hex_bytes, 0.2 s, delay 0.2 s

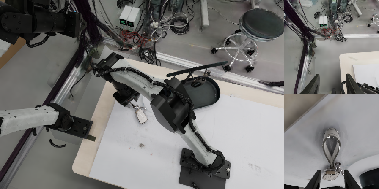R -48 666 215, 21 95 -23, 75 0 66, 40. L -213 388 404, 21 70 68, 94 3 -33, 43. Camera 704, 0 93 36, 100 0 0

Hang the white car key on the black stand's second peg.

84680484380082F805938800800800800800800877
